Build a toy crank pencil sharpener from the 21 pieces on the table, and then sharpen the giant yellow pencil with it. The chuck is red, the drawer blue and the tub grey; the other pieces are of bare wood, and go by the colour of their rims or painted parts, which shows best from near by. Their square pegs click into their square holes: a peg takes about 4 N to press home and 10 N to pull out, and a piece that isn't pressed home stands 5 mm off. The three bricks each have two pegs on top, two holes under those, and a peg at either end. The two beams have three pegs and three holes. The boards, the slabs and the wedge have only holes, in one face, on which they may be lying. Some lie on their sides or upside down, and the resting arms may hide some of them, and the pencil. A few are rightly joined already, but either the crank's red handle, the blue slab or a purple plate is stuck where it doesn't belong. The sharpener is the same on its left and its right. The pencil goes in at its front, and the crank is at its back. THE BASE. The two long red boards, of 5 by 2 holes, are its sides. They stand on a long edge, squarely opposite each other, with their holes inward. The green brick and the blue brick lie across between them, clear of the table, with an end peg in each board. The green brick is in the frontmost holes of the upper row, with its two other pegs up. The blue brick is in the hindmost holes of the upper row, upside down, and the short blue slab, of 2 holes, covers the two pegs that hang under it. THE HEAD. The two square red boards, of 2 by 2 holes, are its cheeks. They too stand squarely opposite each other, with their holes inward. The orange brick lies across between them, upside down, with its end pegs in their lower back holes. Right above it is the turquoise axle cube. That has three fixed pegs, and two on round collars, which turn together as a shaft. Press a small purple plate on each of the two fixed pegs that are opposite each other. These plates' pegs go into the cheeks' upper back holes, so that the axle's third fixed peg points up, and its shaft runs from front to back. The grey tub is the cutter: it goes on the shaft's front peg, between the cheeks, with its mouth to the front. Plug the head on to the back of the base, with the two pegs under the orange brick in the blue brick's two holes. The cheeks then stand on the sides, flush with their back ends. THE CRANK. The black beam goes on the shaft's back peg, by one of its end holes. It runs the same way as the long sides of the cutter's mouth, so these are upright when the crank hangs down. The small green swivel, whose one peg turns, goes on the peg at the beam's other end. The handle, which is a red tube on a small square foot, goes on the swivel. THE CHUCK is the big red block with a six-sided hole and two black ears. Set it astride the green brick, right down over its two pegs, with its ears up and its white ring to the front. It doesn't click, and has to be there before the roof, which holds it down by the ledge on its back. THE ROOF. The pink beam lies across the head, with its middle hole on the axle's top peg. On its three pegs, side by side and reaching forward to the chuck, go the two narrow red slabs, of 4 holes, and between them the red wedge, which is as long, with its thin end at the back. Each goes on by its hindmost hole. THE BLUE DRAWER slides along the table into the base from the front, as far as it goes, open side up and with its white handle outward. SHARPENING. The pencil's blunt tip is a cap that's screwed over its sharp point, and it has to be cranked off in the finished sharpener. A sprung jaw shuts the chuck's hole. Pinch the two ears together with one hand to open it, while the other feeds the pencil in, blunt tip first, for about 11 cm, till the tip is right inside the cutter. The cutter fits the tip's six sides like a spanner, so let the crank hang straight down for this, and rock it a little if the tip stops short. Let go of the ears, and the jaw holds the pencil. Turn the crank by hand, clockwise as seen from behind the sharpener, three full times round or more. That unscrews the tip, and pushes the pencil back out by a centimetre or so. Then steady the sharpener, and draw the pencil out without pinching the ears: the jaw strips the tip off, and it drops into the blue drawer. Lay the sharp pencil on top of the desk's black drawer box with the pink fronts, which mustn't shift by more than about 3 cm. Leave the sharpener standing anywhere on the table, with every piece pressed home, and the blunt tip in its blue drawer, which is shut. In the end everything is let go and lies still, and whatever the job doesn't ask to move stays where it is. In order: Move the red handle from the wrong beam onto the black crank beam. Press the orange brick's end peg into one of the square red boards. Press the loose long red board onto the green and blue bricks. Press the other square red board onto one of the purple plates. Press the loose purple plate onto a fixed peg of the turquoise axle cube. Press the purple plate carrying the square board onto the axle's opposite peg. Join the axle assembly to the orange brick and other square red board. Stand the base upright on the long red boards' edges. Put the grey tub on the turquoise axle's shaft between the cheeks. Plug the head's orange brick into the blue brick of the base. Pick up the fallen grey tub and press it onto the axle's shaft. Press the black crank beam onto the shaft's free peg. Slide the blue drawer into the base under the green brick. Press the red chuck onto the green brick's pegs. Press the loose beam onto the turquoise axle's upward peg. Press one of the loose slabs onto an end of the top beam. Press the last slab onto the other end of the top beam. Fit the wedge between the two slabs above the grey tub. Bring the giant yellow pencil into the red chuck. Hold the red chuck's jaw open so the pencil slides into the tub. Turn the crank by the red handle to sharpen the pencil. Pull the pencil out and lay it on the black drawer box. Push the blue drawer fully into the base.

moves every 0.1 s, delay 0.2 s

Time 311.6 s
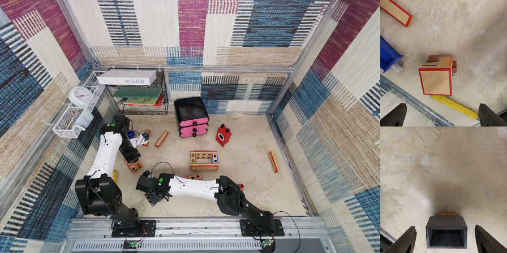C551 R462714312480596518575503566073 L427686353497599514566513426085

R506529497499498493500
R505528497499498494500
R505528497499498494500
R505528497499498494500
R505528497499498494500
R505528497499498494500
R506525497499498494500
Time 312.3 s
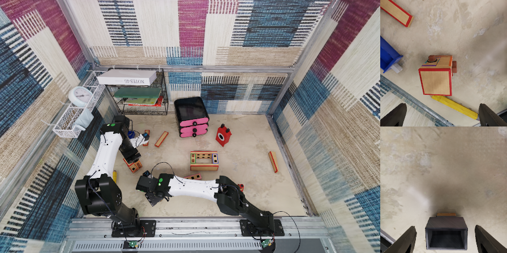C551 R462714312481596518575503566073 L427686353497599514566513426085

R505518498499499495500
R502507499
hold
R499498499
R499498499
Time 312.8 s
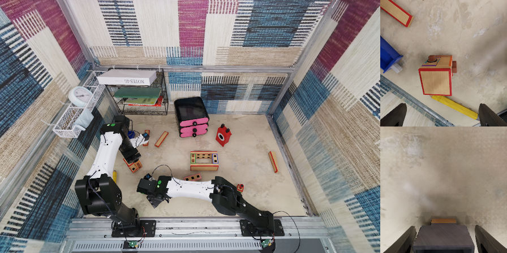C551 R464722312486598517574499567073 L427686353497599514566513426085

R500498499
R500498500
R500498500
R500498500
R499498499
R499498499
R500498499
R500498500500500500460
R500498500500500500460
R500498500500500500460
R500498500500500500460
R500498500500500500460
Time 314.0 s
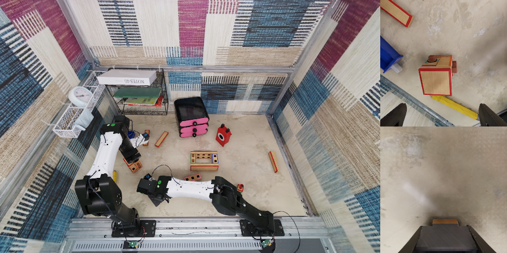C551 R464722312486598517574499567051 L427686353497599514566513426085

R500498500500500500460
R500498500
hold
R499498500
R499498500
hold
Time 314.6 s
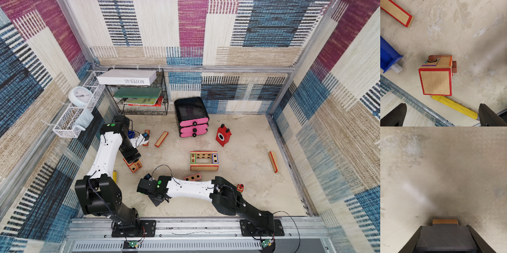C551 R464722312486598517574499567051 L427686353497599514566513426085

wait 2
R499490500 L496504502497482496500
R499480501 L493508504493464492500
R506469512500502501490 L490513506489447489500
R515465523499505501490 L487521505484437488500
R531462539499509500490 L487524501481431488500
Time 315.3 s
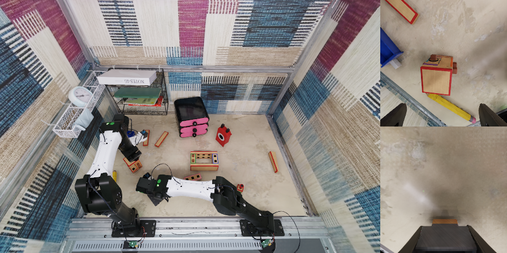C551 R463718312485597517574500567051 L426686354498599513578509438085

R540451552499513503490 L488522499480429490500
R546442555500515506490 L488521498479428492500
R551443552500515507490 L488521497477428494500
R554452544500514505490 L490521495478436495500
R557460540499514504490 L492520494479443496500
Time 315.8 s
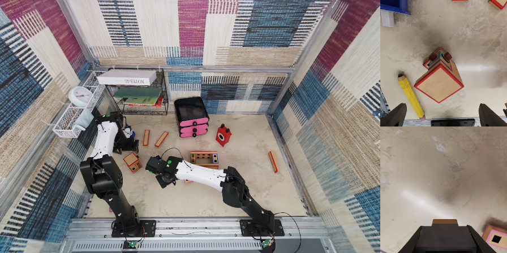C551 R476706331487597520584500554051 L419692357507600496599494515085

R552468530499512504490 L496518491482458498500
R547472524499510504490 L498517492485470499500
R534476514499507504490 L500515492489482499500
R524480507499504504490 L499512493492489499500
R513487499499501503490 L499511493493494499500
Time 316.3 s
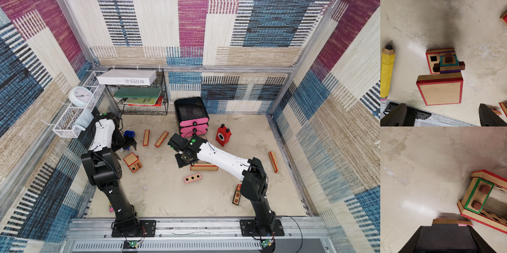C551 R498693348489597523593502536051 L417697356515598486574498567085

R507491495 L498511493493496499500
R503492494 L498511493493498499500
R502492494 L498511493493499499500
R502492494 L498511493494499499500
R502492494 L498511493494499499500
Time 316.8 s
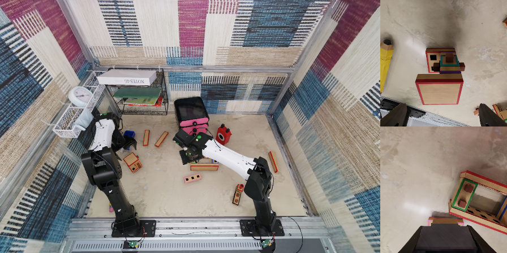C551 R502691349489597523594503534051 L417697356516598486570498572085

R502491494 L498511493493499499500
R502491494 L498511493493499499500
R502491495 L498511493493499499500
R502491495 L498511493494499499500
R502491495 L498511493494499499500
R502491494 L498510493494499499500
R501491494 L498508493495499499500
R501492495 L498508493495500499500
R501493497 L498508494495500499500
